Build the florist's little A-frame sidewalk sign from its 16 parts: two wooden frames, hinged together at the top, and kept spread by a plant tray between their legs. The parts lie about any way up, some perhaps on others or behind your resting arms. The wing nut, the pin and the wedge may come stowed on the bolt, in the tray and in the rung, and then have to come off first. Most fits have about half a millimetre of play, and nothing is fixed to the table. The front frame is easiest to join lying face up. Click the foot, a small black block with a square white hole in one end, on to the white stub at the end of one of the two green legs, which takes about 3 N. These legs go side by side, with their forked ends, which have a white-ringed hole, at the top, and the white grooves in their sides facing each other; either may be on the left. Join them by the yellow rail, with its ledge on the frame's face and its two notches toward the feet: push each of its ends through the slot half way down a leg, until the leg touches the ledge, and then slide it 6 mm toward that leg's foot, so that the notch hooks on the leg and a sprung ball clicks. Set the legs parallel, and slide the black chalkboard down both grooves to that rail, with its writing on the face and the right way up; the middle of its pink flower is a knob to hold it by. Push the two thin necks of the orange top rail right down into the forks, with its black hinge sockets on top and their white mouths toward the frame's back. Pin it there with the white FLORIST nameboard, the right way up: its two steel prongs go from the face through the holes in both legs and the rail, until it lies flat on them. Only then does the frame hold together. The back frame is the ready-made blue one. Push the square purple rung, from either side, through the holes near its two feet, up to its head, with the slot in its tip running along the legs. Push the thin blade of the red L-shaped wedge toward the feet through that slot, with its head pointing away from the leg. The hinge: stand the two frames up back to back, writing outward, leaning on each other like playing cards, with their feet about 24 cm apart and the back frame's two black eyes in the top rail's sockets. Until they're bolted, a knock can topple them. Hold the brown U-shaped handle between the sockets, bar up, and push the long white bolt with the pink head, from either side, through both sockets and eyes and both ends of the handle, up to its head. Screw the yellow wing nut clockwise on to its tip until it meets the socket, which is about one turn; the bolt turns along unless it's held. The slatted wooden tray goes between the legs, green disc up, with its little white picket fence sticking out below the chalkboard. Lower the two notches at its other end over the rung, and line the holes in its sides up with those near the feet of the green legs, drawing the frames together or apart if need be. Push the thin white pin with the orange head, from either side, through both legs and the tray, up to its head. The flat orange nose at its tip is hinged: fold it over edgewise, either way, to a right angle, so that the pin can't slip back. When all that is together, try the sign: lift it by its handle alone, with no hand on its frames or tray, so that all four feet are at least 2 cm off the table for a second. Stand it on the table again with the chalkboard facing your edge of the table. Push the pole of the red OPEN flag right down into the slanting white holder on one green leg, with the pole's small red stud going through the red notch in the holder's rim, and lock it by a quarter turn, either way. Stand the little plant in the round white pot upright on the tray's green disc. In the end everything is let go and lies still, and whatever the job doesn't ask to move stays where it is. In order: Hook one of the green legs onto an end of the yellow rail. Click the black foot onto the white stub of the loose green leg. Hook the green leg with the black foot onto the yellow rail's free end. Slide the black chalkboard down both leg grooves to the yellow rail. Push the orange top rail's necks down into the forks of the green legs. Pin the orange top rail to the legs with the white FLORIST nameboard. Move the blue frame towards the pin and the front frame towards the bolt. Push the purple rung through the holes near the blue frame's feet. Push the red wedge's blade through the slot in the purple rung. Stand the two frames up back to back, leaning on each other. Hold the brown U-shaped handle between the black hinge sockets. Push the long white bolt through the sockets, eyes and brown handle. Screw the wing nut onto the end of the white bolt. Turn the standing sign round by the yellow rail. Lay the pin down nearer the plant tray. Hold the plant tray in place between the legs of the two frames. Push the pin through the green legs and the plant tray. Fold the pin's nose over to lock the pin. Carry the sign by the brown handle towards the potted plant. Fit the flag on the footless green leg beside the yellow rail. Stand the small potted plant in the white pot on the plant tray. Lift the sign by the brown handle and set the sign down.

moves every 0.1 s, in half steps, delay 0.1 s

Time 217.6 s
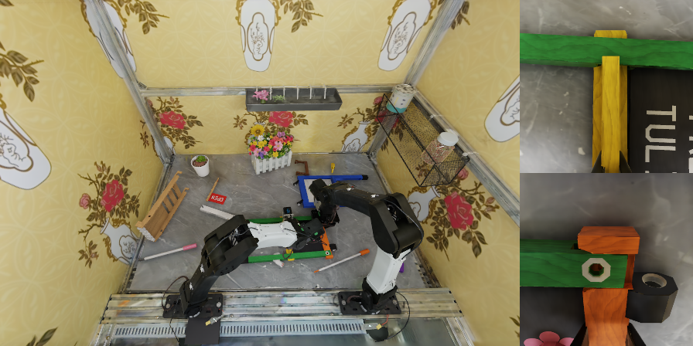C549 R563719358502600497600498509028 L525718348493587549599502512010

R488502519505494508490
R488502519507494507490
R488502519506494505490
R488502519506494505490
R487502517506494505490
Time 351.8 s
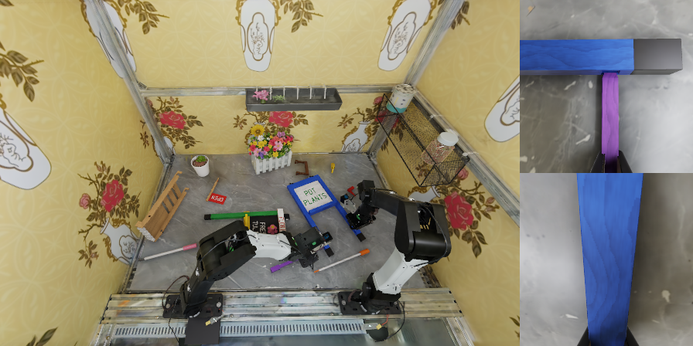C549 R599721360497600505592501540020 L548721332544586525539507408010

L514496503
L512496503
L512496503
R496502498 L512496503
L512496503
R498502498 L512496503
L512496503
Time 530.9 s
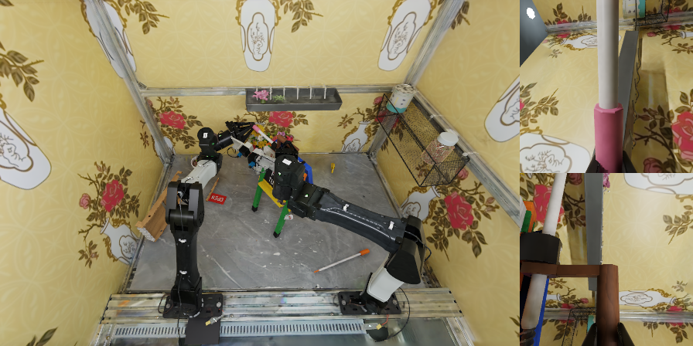C549 R520619383515500599498400501015 L492630424589476540518597518015

L496498504
L496498504
L496498504
L496498502
L496500504
L496500504
L496500502
L496500502
L496500502
R502498500500508502490 L504502500501502494490
R500496498500516502490 L510502497501506490490
R500496500500516502490 L513504493503508488490
R500494502500514502490 L513506491501508486490
R502494504500510502490 L515506487496506496490
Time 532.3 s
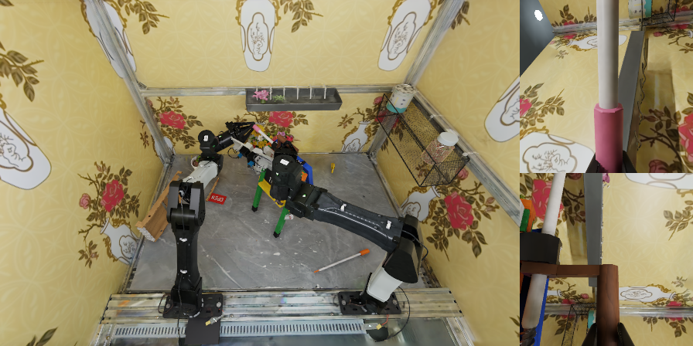C549 R520619383518500598498400501015 L492630424588471538522595522015

R502494504500506500490 L519508484489506507490
R500494502 L519508484483506512490
R500494502 L519510482481504514490
R500494502 L517510483485504507490
R500494502 L517510483490506501490
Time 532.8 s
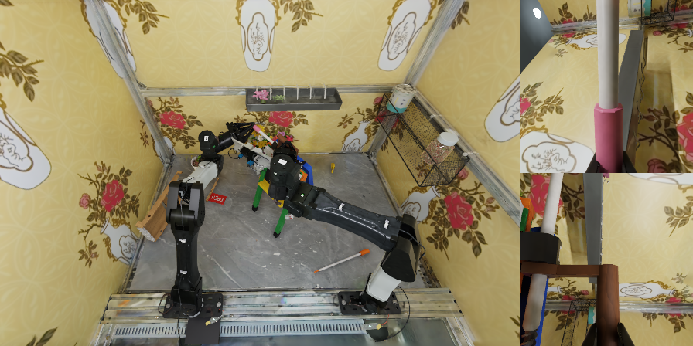C549 R520618383521500598498400501015 L492630423587473540521596520015

R498494500 L517508484492506499490
R498496500 L517506486492508499490
R500496500 L517506486492508501490
R500496500 L519506486492508501490
L519506486492508501490
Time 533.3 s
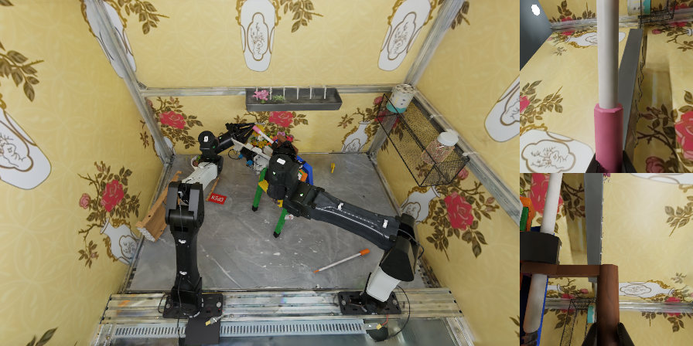C549 R520618383522500598497400501015 L492630423587472541521596520015

L517506486492508501490
L513504489494506503490
L504502496
L496502500
L496502502
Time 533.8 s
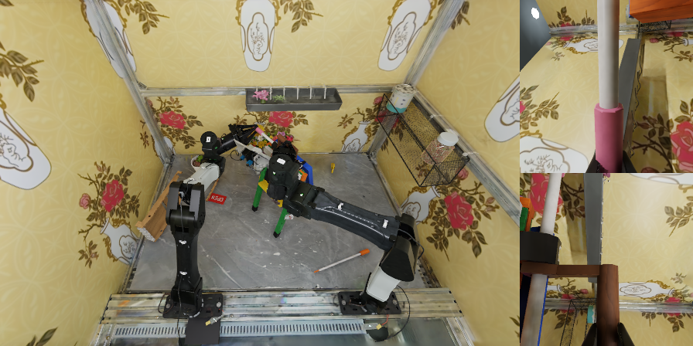C549 R520618383522500598497400501015 L495631421588474539522596517015

L494500503
L494500503
L494500503
L494498503
L494498503
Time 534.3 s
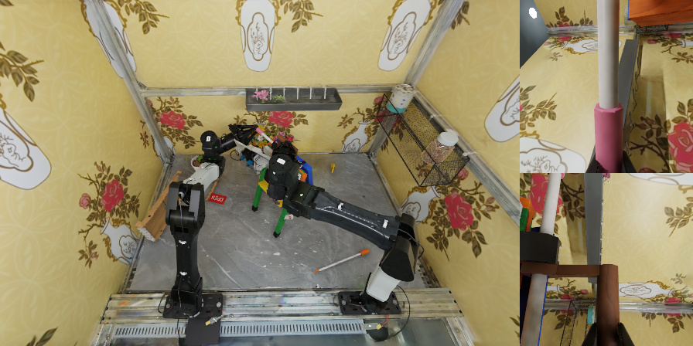C549 R520618383521500598497400501015 L495631421589475538521597515015

L494498503
L496498502
L498494500506500501490
R500498500500502504490 L502490498508500503490
R500498500 L501490494514498495490
R502500502 L499490492519496484490
R504500502 L501496492511496489490
R506498503 L503500494501498494490
R508496503 L512502495493502509490
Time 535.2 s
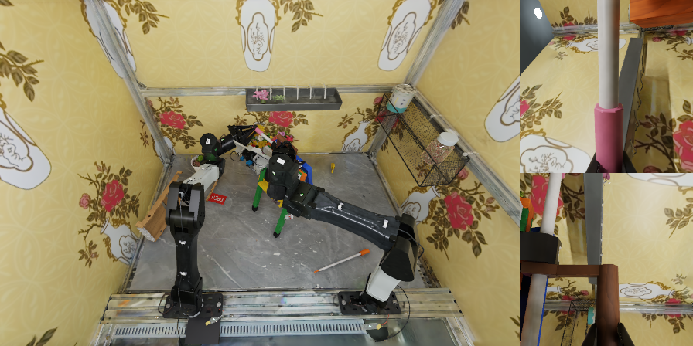C549 R520618383521501598498400501015 L495631420588472539523596518015

R508494505 L516504495486506519490
R506492503 L518500494491506517490
R506490501 L520496494499508510490
R504490502 L519492490514508495490
R502490500 L517488486523506484490
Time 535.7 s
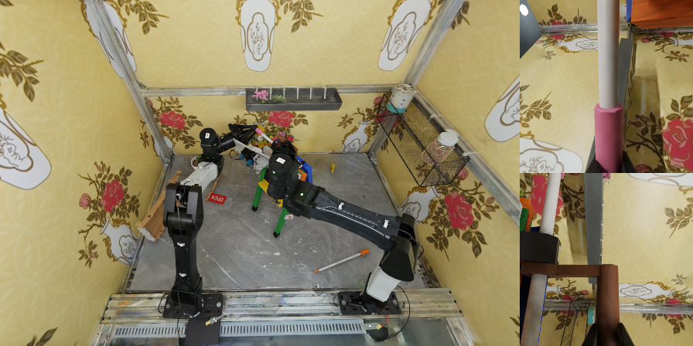C549 R520618383521501598497400501015 L495631421589479540517598513015

R500492500 L515488485525502482490
R500492498 L514490481521500484490
R500494498 L514496481508498497490
R500496498 L518498480497498508490
R502498500504504504490 L523500482493502513490
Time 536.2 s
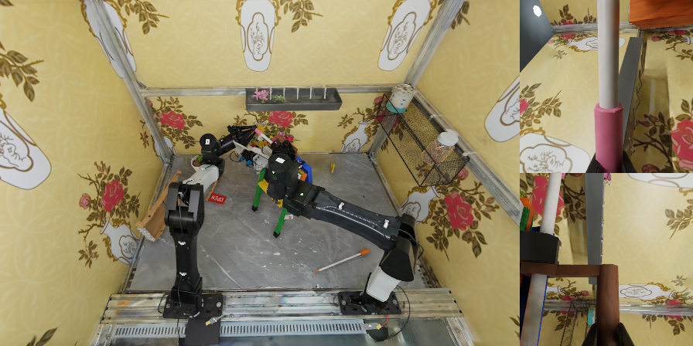C549 R519618383520501598497400502015 L494631420587473540522596516015

R504500502504504504490 L527498484495506512490
R504498502504504504490 L529496483504506504490
R504498502503504506490 L529492483514506497490
R504498502505504506490 L527490484514506497490
R504498502505504506490 L527490484514506497490
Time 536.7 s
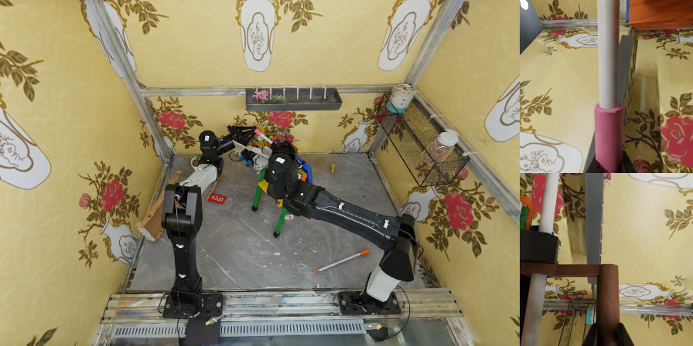C549 R520618383521501598496400502015 L494632420588478543519598512015

R504498502505504506490 L527490484514508497490
R504498502503504506490 L529492483514508497490
R504498502503504506490 L529492483514508497490
R504498502503504506490 L529492483514508497490
R504498502503502506490 L527492484512506497490
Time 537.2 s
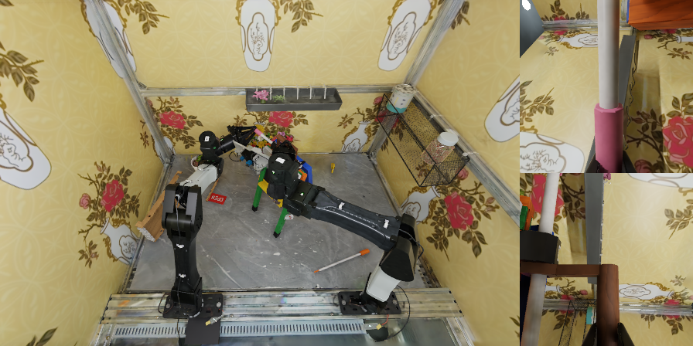C549 R520618383521501598496400502015 L494632420587477542519597513015

R504498502503502506490 L525492484510506499490
R502498504503502506490 L525494484510506499490
R502498502503502506490 L525494484510506499490
R502498502503502506490 L525494484510506499490
R502498502503502506490 L523494484510506499490
R502498502 L523494484510506501490
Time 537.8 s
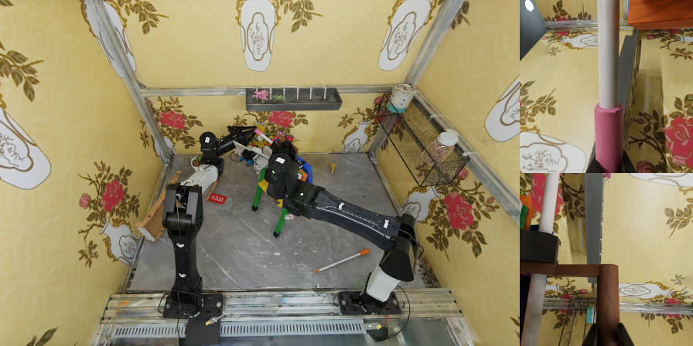C549 R520618383521501598496400502015 L494631420587476542520597514015

L523494484510506501490
L523494484510506501490
L523494484510506501490
L523494484510506501490
R502500500505500506490 L519490490510508503490
R502500498505500506490 L516486497512512505490
R502500498505500506490 L510486501518510496490
R502500500 L504488504521508486490
L502494502511506491490
R502498502 L500498502500504500490
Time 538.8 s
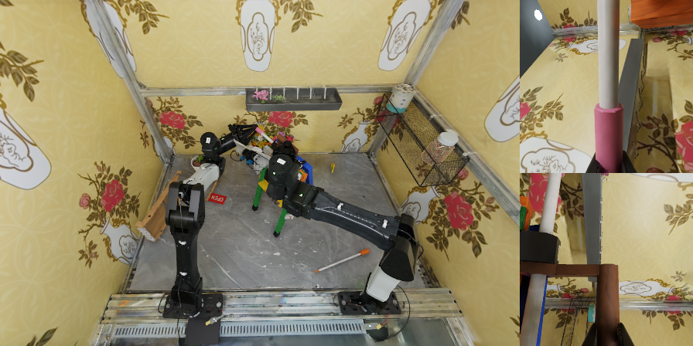C549 R520618383522500597498400500015 L495630420588471538523595520015

R504496502 L502500502489504513490
R504494502 L504502502482504524490
R502494500 L506500497488504521490
R500494500 L505500494495504514490
R498494498 L503498492508504497490
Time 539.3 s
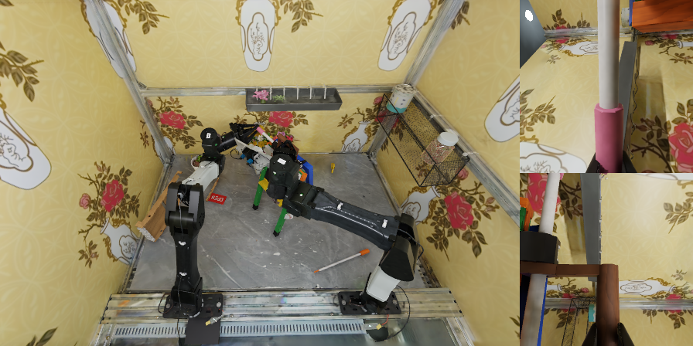C549 R520618383523500597499400500015 L496630421590478538518597515015

R498492496 L503494488517504484490
R496492496 L503494486517502483490
R496494496 L504494482515500485490
R496496496 L506498481504500500490
R498496496 L510498481497502512490
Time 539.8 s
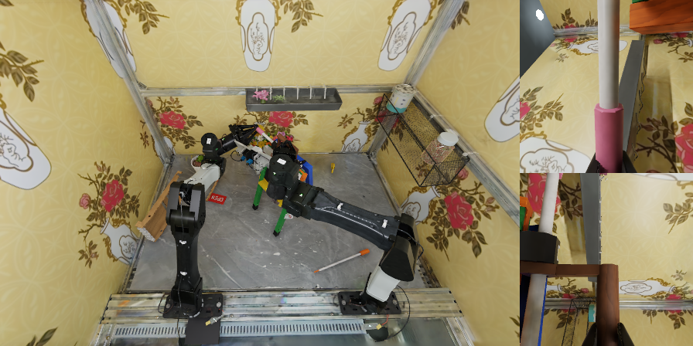C549 R520618383522500597499400500015 L496630420588471538524595519015

R500496498 L513498483497504512490
L513498485501504508490
L513496483505504506490
L513496483504504504490
L513496483504504504490
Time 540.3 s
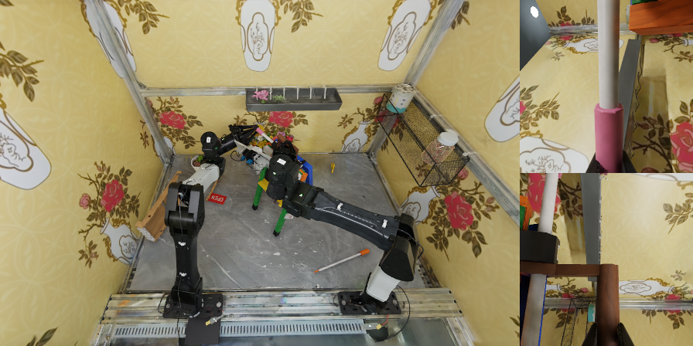C549 R520618383523500597499400500015 L496630420588474540521596516015

L513496485504506504490
L513496485504506504490
L513496485504506504490
L513496485504506504490
L513496485504506504490
L513496485504506504490
L513496485504506504490
L513496485504506504490
L513496485504506504490
L513496485504506504490
L503496492504500504490
L496496498502496504490
L492494503508496497490
L489494509511496491490
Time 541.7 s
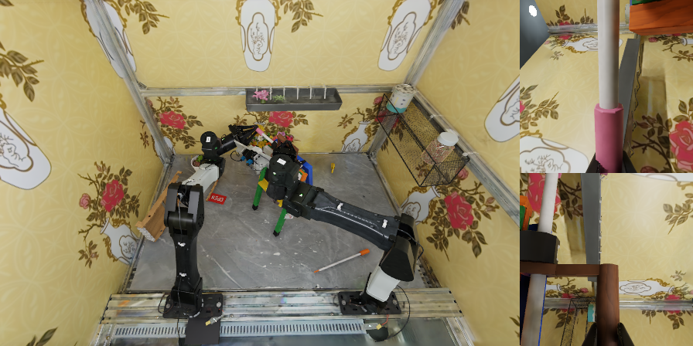C549 R520618383522500597498400500015 L495631420588475540521597516015

L489494509508498497490
L491494509502498504490
L491496509
L491496509
L491496509
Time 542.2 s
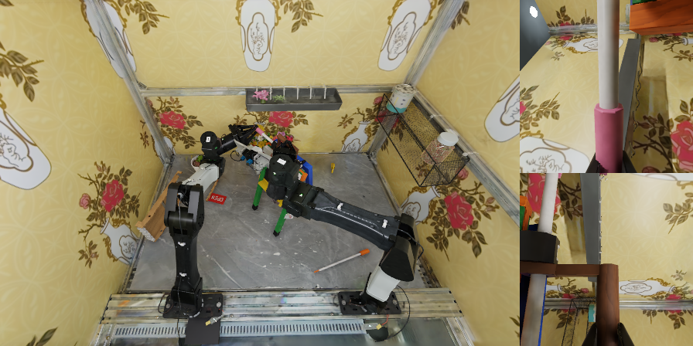C549 R520618383522500597499400500015 L495630420588474540521596517015

L491496509
L491496509
L491496507
L489498507
L491498507
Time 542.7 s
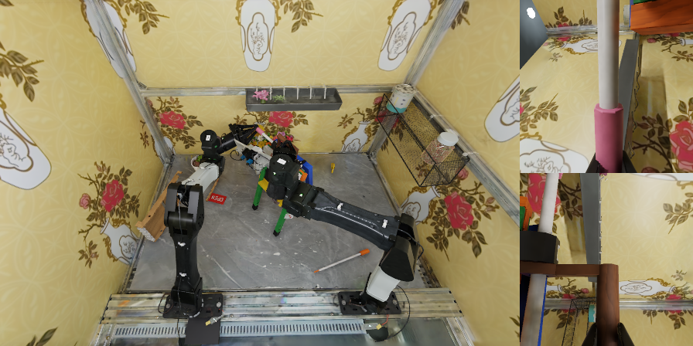C549 R520618383522500597499400500015 L495630420589476539519597516015

L491498507
L492498505
R504498500 L494498505
R504498500 L494498505
R504498500 L494498505
R504498498 L494498505
R504498498 L494498505
L496498502
R504498500
R504498500
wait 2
R504500498500500500490 L500498500505500494490
R504500498502498502490 L500498498509500489490
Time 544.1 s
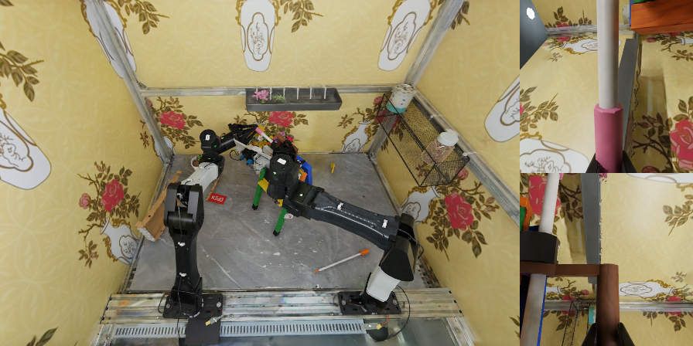C549 R520618383521500598499400500016 L495630420589476539519597517015

R504502498504502502490 L502500498511502485490
R502504498504506504490 L504506498508504481490
R500502498502510500490 L506510499497504492490
R502500500498514498490 L508512497490504503490
R502500502496514496490 L510514497479502516490
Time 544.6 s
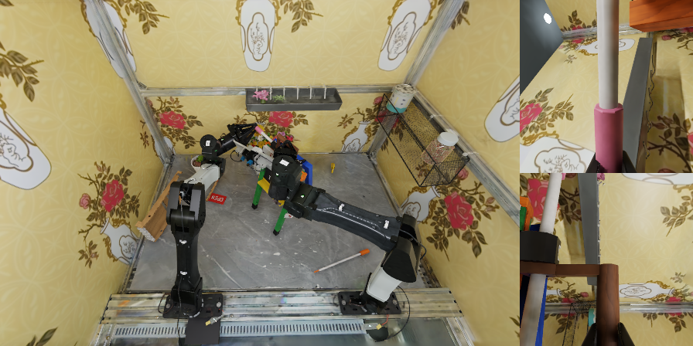C549 R520618383520499598500400498016 L495628420587467537524594525015

R498498504492512495490 L510514497474502526490
R499498506492508495490 L510516497474502526490
R499500508492502495490 L508514497480502524490
R501506508496500496490 L506512495495502506490
R501508508498496498490 L506512495505502492490
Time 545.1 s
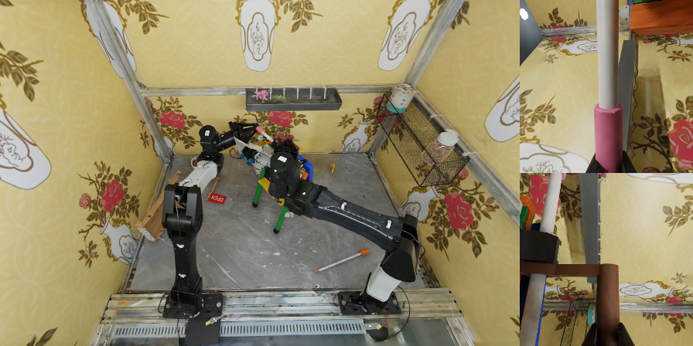C549 R521616383520501598499400501016 L496628420590480540515598515015

R500508504502494500490 L505510492512504481490
R500512500506494501490 L507510491518504474490
R500512498506500503490 L509512491509504483490
R500510498506508501490 L511514491499506492490
R498508500502512498490 L514520495485506507490
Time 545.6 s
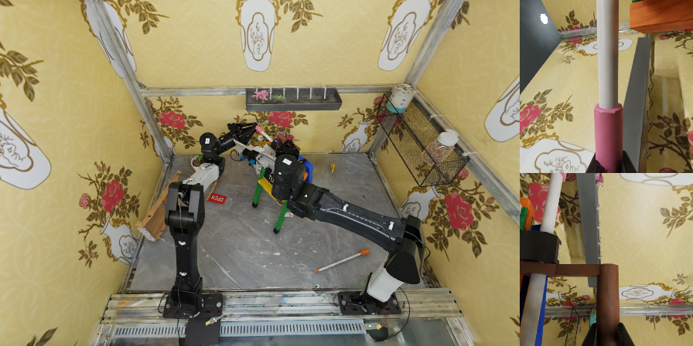C549 R521617383517499599502400499016 L495627419587469538522594525015

R498506502500516498490 L516522495477506516490
R498506504498514496490 L515522493481506512490
R499506506496510496490 L515522493486506505490
R497506506496510496490 L513522493488506503490
R497506506496510496490 L513522493490506501490
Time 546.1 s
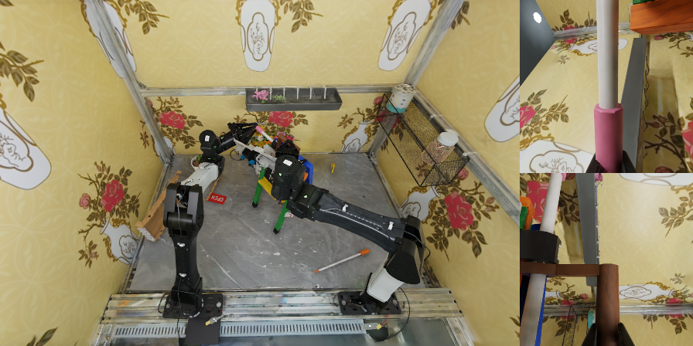C549 R521617382518498598501400498016 L495627419588473539519595523015

R497506506496510496490 L512522495490506503490
R497506506498510496490 L512520495490506503490
R497508508498510496490 L512520495490506503490
R497508506498508498490 L511520493492506503490
R499508506 L511518493492506503490
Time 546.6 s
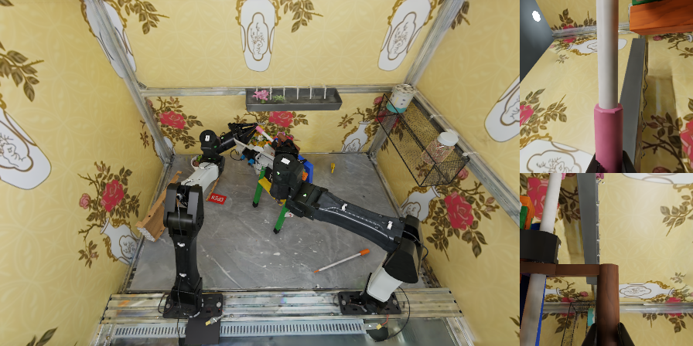C549 R521617383520499598500400499016 L495628419588473539520596521015

R498508504 L511514493494506503490
R500508504 L513512491496506502490
R500506502 L513512491496506502490
R500506502 L513512491496506502490
R498506502 L513512491496506502490
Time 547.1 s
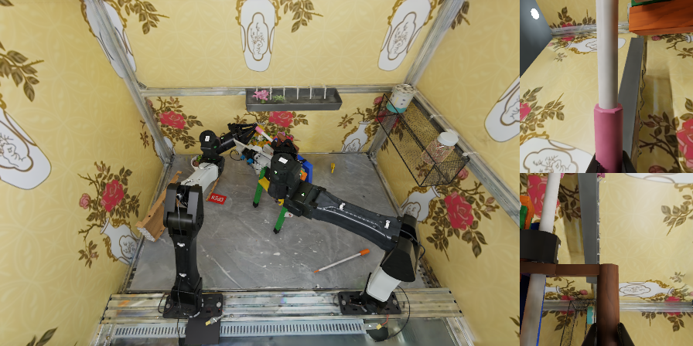C549 R520617383521500598499400500015 L495628419588474540520596520015

R498506502 L513512491496506502490
R498506502 L513512491496506502490
R498506500 L513510491496506502490
R498506500 L513510491496506502490
R498506500 L513512491496506502490
R498506502 L513512491496506502490
R498506500 L513512491496506502490
R498504500 L513512491496506502490
R498504500 L513512491496506502490
R498504502 L515512491496506502490
R498504502 L515512491496506502490
L515512491496506502490
L515512491496506502490
L515512491496506502490
L515512491496506502490
R498502500 L504508500498502500490
R500500500 L493506507502500500490
L495506506
L496506504
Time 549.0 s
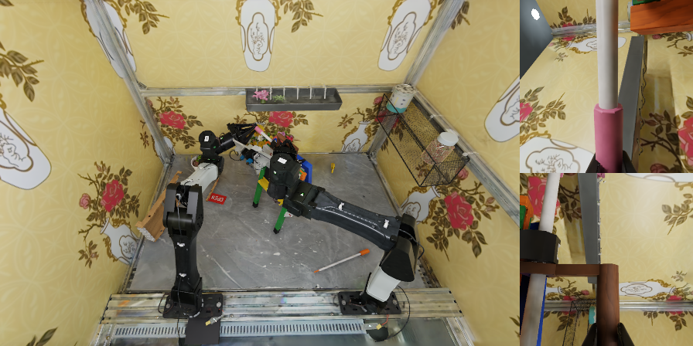C549 R520617383521500598501400500015 L494628419588473540520596521015

R502498500500500498519 L498506504500500498521
R502498498500500496519 L498506504500500498521
R502500500500500496517 L499506506498500498518
R502514500493500487500 L491504517487496493500
R502518500491500485500 L490504521485494491500
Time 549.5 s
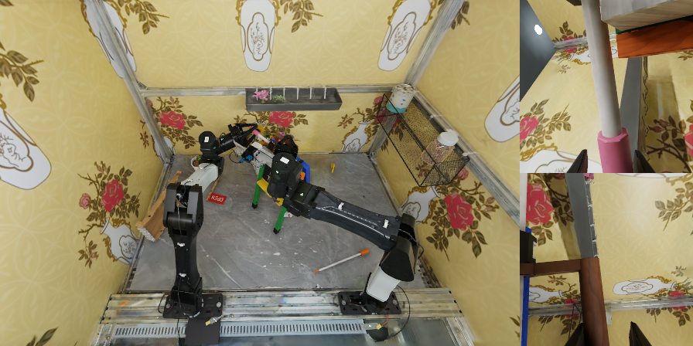C549 R520615383521497598507400496034 L495629417590474535516595527035

R502518500491502485500 L488502521485494491500
R499518486491502485500 L489498517487494491500
R495514470493500487500 L493494513491496493500
R495512460495502490500 L495492508494496495500
R494510456495502492500 L496494504
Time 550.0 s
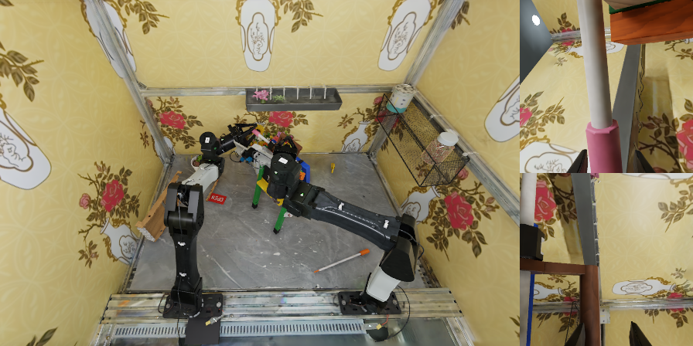C549 R520616383521499598504400498034 L495630419589474538519596522035

R495514460495502492500 L498494502
R498518472495502492500 L500496500
R500522478495504492500 L500496498
R500520478495504492500 L500496498
R498518476495502492500 L500496498
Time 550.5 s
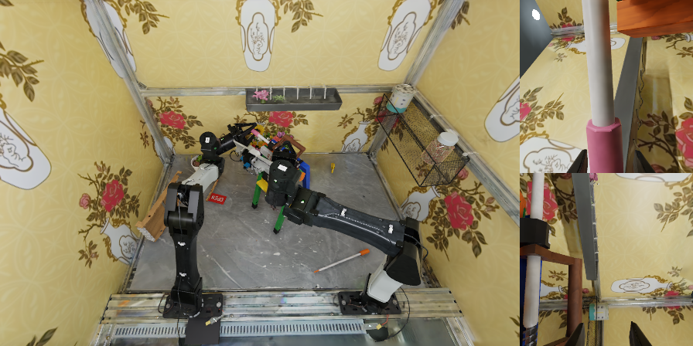C549 R518615376521499598503400498034 L495630420588473540520596520035

R498516476495502494500 L500496498
R500516476495502494500 L500494498
R500518482495502492500 L500494498
R501520488495502492500 L502496496
R501520492495502492500 L500498498
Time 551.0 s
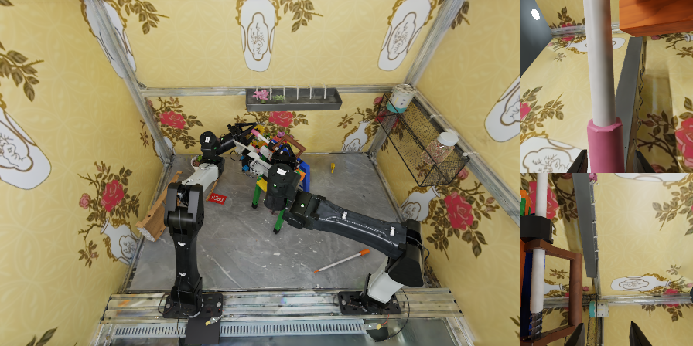C549 R518614373521499598504400498034 L495630420588473540520596520035

R499520494495502492500 L500498498
R499520494495502492500
R499520494497500492500
R500518496497500494500
R500512498
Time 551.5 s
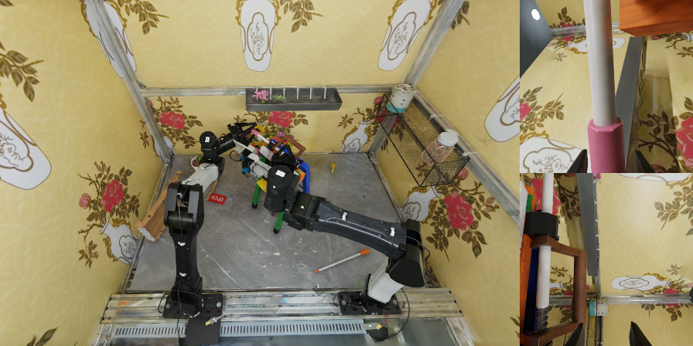C549 R518616372521499598501400499034 L495630420588473540520596520035

hold
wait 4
R473482472507474507500
R449466444511448515500
R426444408520418522500
R414426387525402530500
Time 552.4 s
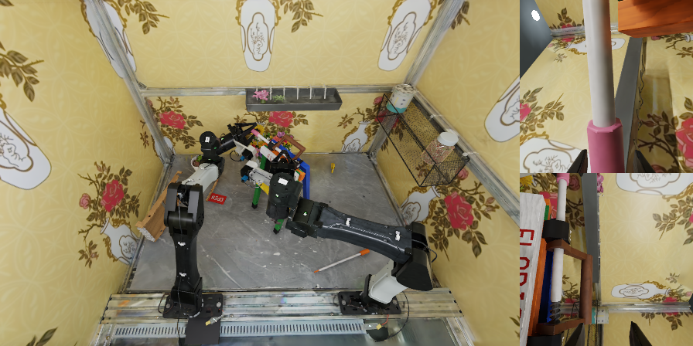C549 R514616366509498600503400498034 L495630420588473539520596521035

R425426382527398538500
R434434383526398542500
R462458405514408549500
R483472421505416554500
R511494437488418565500
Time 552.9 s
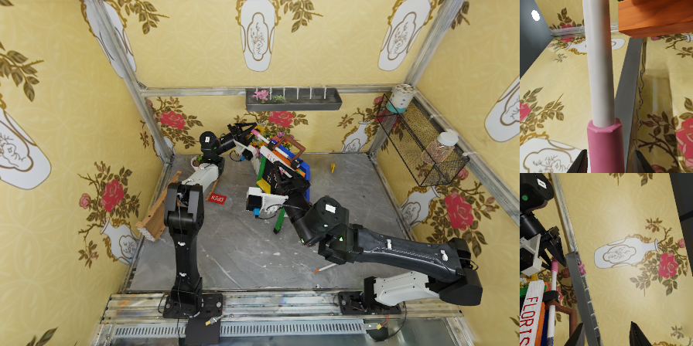C549 R507605345456482588529404494034 L495630420588473539520596521035

R531508443472416575500
R543526440459414578500
R544536432451408579500
R537552420442404571500
R535564415437400566500
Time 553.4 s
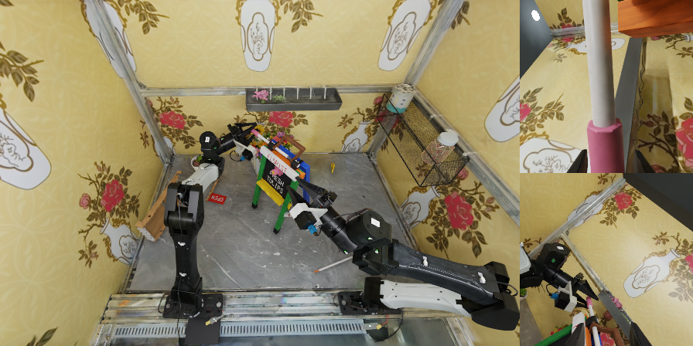C549 R519610334432470567562428531034 L495630420588473539520596521035

R523576422433408556500
R516584434428414546500
R502580476431440534500
R493576513434462522500
R487578563433490514500
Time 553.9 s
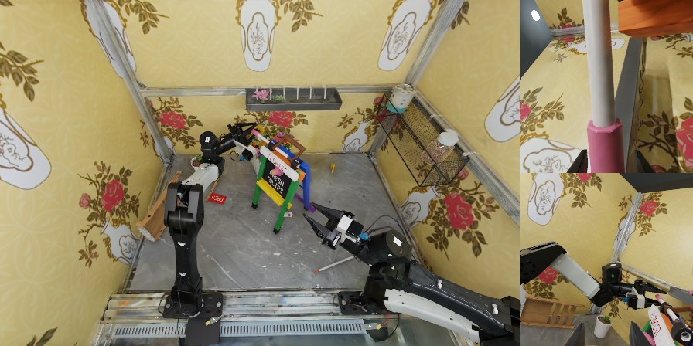C549 R529623324419465546557466575034 L495630420588473539520596521035

R491582599431510510500
R499594623430524508505
R511602632430534508505
R529592622437538512500
R538582611445540513500
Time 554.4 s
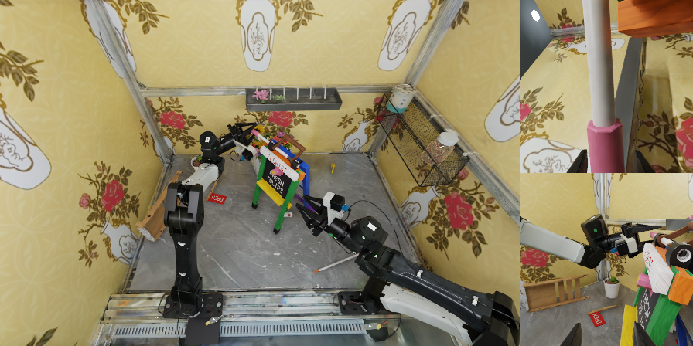C549 R528642344426487565566504575038 L495630420588473539520596521035

R529554574463528511500
R516526541479516510500
R506508518489508507500
R503504512492504505500
R501504512494504503500
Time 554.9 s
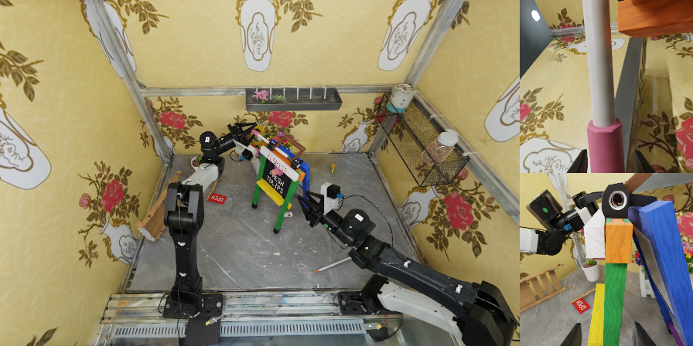C549 R533650355436497577575520563038 L495630420588473539520596521035

R501504512
R499502508
R498498504
R500494502
R500494502
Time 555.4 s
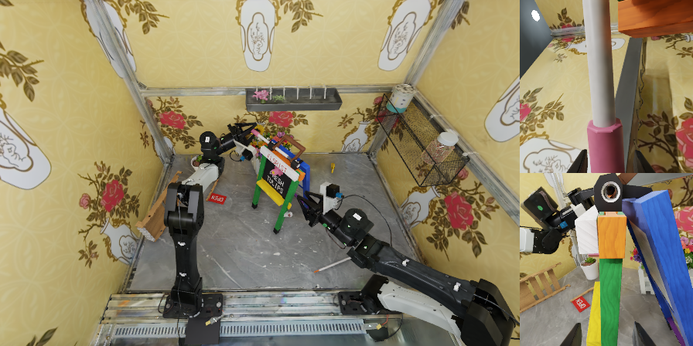C549 R532651356437498578576522562038 L495630420588473539520596521035

hold
hold
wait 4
R493500513 L494498497500508502500
R486500523 L485498493500514502500
R479498530 L479498492498518502500
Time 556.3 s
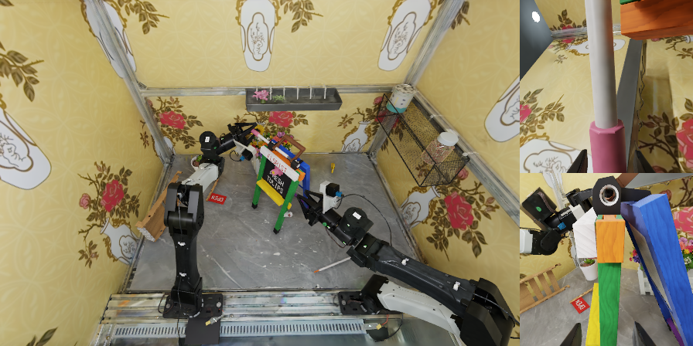C549 R532652357438500578576522561038 L494629419589473538520596521035

R476490528 L477512494494518503500
R481480518508496505500 L484522501492516503500
R485476513508496505500 L490520505496510500500
R485476509508496505500 L493518507496506500500
R483478510508496505500 L495518508
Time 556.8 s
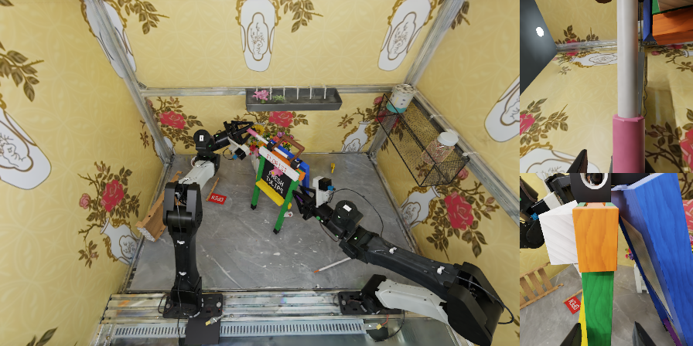C549 R529654363439502579578522559038 L492627417592475529520596519036

R484482505506496505500 L495518510
R486484505506496505500 L497518510
R486482505506496505500 L497518510
R485482507506496505500 L497516510
R488482503506496503500 L499516508
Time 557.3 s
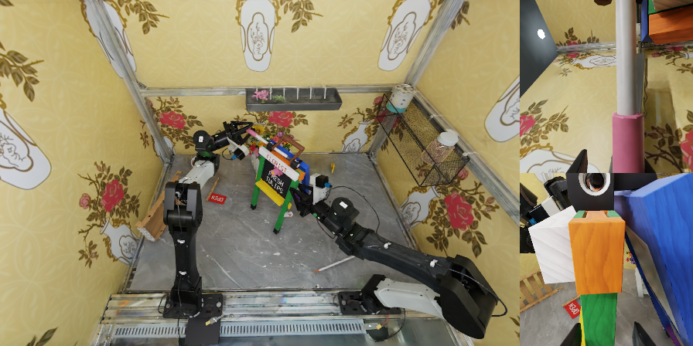C549 R527653365439502579578522559038 L491627417592474528521596520036

R492484501506496503500 L501512508
R494484497506496503500 L502508504
R496486496506496503500 L502506504
R494486497506496503500 L502506502
R494488497504496504500 L502504502
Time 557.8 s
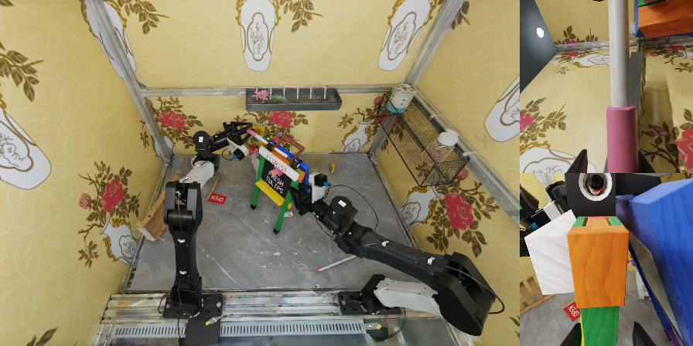C549 R527652366439501579577522559038 L491628418592475529521596519036

R496490496504496504500 L502504502
R496494496 L502504502
R498496496 L502504502
hold
R500504498
